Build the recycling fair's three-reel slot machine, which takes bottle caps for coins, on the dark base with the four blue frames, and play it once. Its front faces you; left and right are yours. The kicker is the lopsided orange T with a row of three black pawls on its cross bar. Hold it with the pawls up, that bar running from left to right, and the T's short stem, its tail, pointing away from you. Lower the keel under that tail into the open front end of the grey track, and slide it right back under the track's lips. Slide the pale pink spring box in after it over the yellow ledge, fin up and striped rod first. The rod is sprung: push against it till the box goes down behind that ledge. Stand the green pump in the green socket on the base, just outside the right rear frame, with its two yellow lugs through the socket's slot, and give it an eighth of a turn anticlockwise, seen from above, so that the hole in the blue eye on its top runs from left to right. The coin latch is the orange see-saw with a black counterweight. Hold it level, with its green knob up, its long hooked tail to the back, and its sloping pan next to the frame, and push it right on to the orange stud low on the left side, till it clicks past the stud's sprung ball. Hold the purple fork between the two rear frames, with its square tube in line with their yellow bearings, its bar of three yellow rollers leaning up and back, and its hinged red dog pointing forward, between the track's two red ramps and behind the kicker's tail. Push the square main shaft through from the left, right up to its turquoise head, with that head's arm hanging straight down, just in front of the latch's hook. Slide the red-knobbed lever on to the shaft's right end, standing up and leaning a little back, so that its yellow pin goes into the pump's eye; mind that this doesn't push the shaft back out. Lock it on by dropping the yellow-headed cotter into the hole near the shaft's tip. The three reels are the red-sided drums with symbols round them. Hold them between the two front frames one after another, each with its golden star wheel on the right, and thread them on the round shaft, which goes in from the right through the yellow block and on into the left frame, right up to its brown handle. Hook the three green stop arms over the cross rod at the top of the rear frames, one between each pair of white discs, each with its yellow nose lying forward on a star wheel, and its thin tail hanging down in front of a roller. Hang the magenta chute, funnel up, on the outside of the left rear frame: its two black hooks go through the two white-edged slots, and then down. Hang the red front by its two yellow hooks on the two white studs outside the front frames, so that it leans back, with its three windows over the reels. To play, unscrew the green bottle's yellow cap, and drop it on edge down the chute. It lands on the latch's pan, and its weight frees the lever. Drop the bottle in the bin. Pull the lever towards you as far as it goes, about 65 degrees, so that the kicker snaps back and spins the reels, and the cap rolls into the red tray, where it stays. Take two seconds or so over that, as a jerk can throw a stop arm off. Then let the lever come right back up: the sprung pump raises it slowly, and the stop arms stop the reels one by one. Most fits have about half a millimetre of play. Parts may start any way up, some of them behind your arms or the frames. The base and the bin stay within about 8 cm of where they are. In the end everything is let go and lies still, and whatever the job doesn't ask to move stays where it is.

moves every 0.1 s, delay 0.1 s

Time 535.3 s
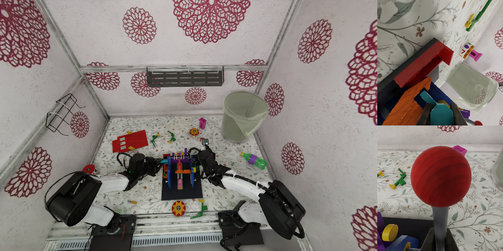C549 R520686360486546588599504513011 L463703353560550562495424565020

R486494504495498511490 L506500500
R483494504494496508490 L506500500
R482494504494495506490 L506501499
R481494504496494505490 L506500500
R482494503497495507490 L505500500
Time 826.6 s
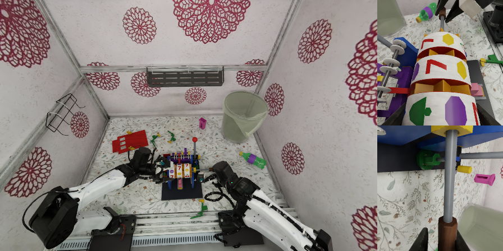C549 R536687332479571567495430572029 L482686328585550514506517402072

R500496503
R500496502
R500497502
R500497501
R500497501
R500497501
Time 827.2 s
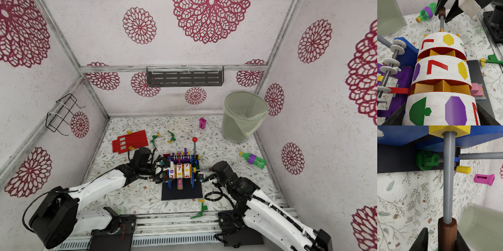C549 R536687333479571568495430571029 L482686328585550514506517402072

R500497501
R500498501
hold
hold
R501500500500500500495
R501499500501500500495
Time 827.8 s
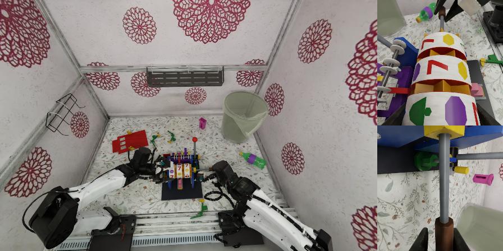C549 R536687333478570568496430571028 L482686328585550514506517402072

R500500500501500500495
R500500500500500500495
R501500500500500500495
R501500500500500500495
R500500500500499500495
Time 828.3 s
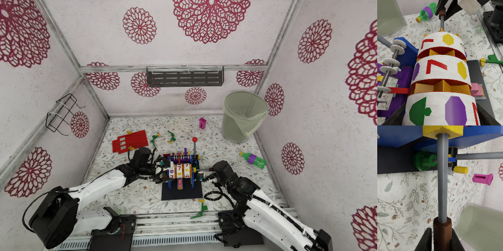C549 R536686333478570568496430571020 L482686328585550514506517402072

R500501499500499500495
R500501499500499499495
R499501499500499500495
R500502499499499499495
R500501499499500500508
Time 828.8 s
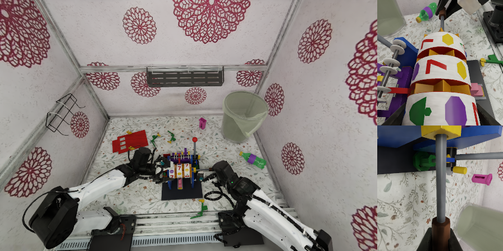C549 R536686333478569569496429571017 L482686328585550514506517402072

hold
hold
hold
R498501499 L500500500500500500508
R497501499500499500500
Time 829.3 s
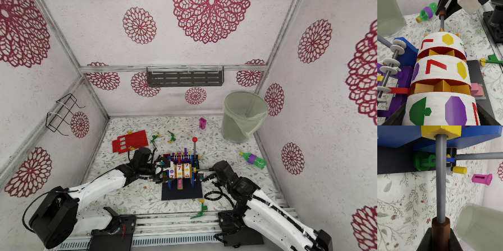C549 R536686333478569569496429571017 L482686328585550514506517402072

R494500500
R491500500500498501500
R492500500
R489499500500498503500
R486499501500498503500
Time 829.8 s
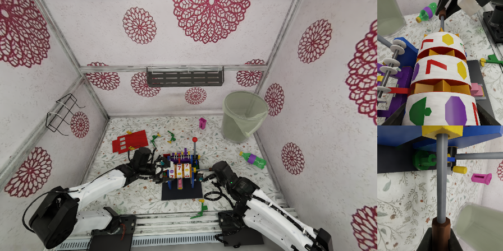C549 R536686333479569569496429570017 L482686328585550514506517402072

R486499501500498504500
R484498501500497505500
R483497500500497505500
R484496500500497505500
R483496501500496505500
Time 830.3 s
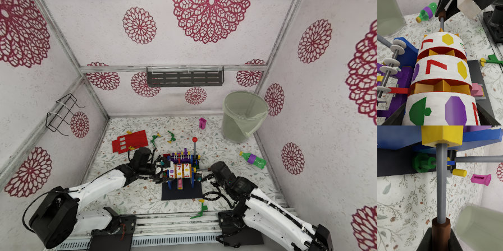C549 R534686333479569569496428570017 L482686328585550514506517402072

R483496501500496505500
R484496501500497505500
R482495501500497505500
R481495500501497505500
R482495501501497505500
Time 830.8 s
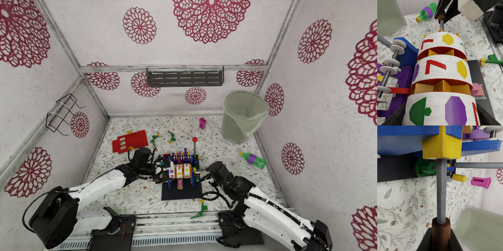C549 R531686333478569569495429570017 L482686328585550514506517402072

R482495500501497506500
R482495500500497506500
R481495500500498505500
R480494501500497505500
R480494501500498505500
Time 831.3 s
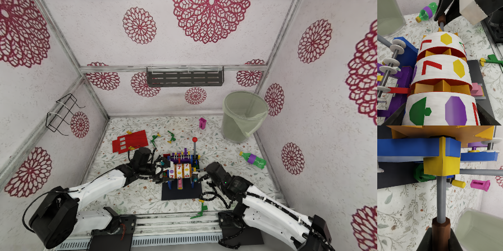C549 R529686333477569569495429570017 L482686328585551514506517402072

R481494500501498506500
R481494500501498506500
R481494501501498506500
R481494501501498505500
R480494501501498506500
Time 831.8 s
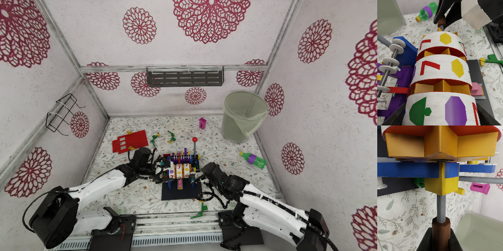C549 R525686333476569568495429570017 L482686328585551514506517402072

R480493500501498506500
R482494500501498506500
R480494500500498506500
R478493500500498507500
R476493500500497507500
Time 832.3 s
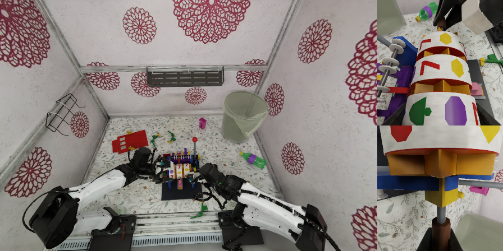C549 R524686333477569569495428570017 L482686328585551514506517402072

R474492500500497508500
R472492500500496509500
R471492500500495509500
R500500500500500500500 L500500500
R500500500
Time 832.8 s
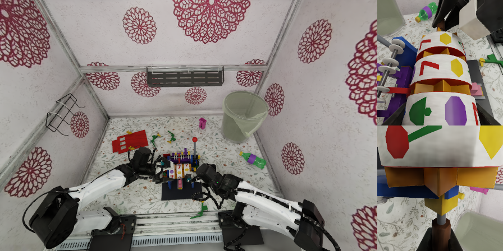C549 R523687333481569570495429570017 L482686328585551513505516402072

hold
R498502499
R498502499499499501500
R498502500499500503500
R497502500499501502500
R496502499499502501500
R496502499500502499500
R496502500500502498500
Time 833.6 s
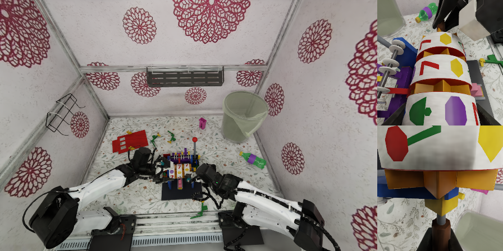C549 R523687333481569569496429570017 L482686328585550513505517402072

R497500500500500498500
R498500501500499498500
R498500500500497499500
R497501500499496499500
R496502500499496501500
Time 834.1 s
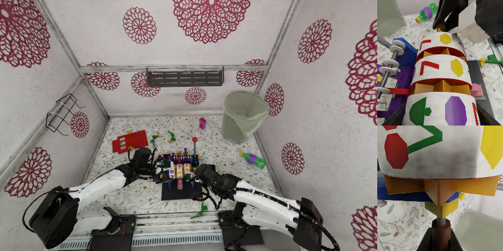C549 R522687333482569570495429570017 L482686328585550513505517402072

R495501500500496502500
R494501499500497503500
R493502499500499503500
R493502499500500502500
R493501500500502502500
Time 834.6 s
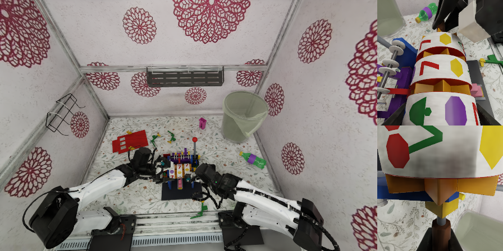C549 R522687333481570569495429570017 L482686328585550513505517402072

R493501500500502500500
R493501500500501499500
R494500500500500499500
R496500500500498498500
R496501501500497499500
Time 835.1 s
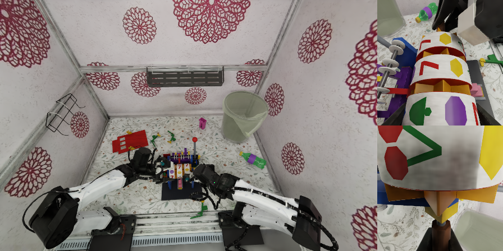C549 R521687333483570570495429570017 L482686328585550514505517402072

R495502500500495500500
R495502500500496502500
R494501500500496504500
R493502499500497503500
R492502499500499501500
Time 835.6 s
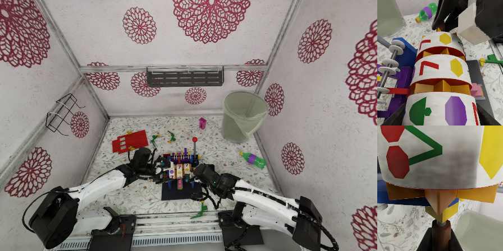C549 R521687333482570569494429570017 L482686328585550514505517402072

R492502499
R492502500
R492500500
R492500500
R500500500500500500500
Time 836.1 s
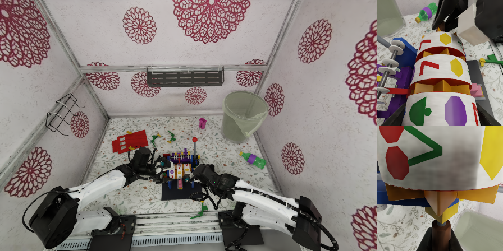C549 R521687333483569570495428570017 L482686328585550514505517402072

hold
hold
R499502500
R499502500
R499502500
R499502500
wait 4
R500499499499498502514
R500497497498496505512
R500497497499497505507
R502497499500499503500
R502501499
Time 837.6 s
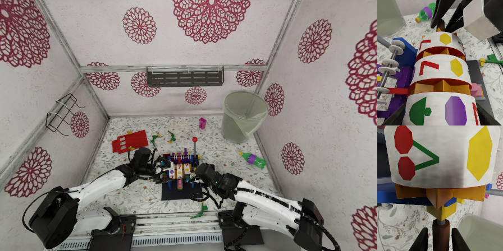C549 R520685332476570567495430571029 L482686328585550514505517402072

R504503500
R504502501
R504502501
R504502501
R504502501
R504502501
R504502501
R503500501
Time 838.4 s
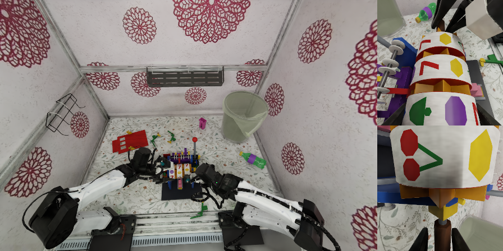C549 R520686331476571567495430572029 L482686328585550514505517402072

R502499501
hold
R501499500501500500495
R500499500501500500495
R500499500500500501495
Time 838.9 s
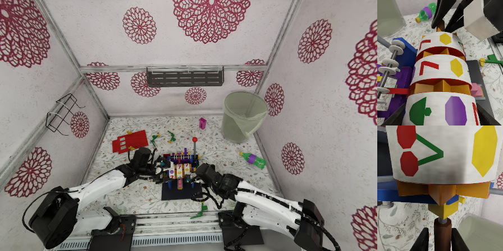C549 R521686332477570568495430571025 L482686328585550514505517402072

R499500500500500501495
R499500500500499501495
R499500500500499501495
R499500500500499501495
R498500500500499500495
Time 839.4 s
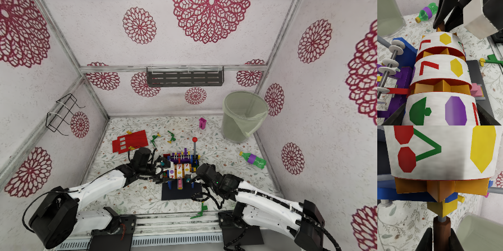C549 R521686332477570568495429571017 L482686328585550514505517402072

R498501499499499500495
R498501499499499500495
R498501499499500500495
R499501499499500500508
hold
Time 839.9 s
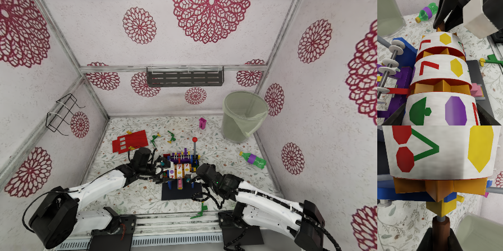C549 R521686332477570568495429571017 L482686328585550514505517402072

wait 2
R497500499499499500500
R496499499500499501500
R494498499
R493496500501499503500
R491495500501498503500
R489494500501498504500
R487494500501498505500
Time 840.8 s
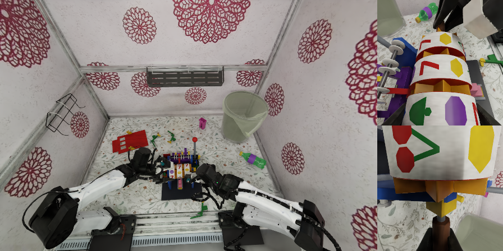C549 R521686332477569568495429570017 L482686328585550514505517402072

R485493500501498505500
R483492500501497506500
R481492500501497507500
R479491500501496507500
R478491500500496508500
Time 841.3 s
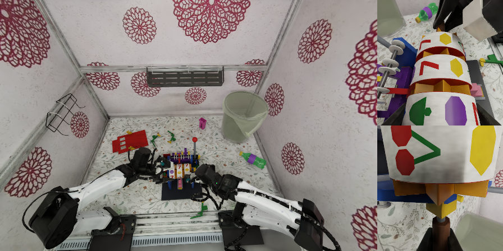C549 R521686332479569569495428570017 L482686328585550514505517402072

R476491500500496509500
R475490500500495509500
R475490500501495509500
R476490500501495509500
R477490500501495509500
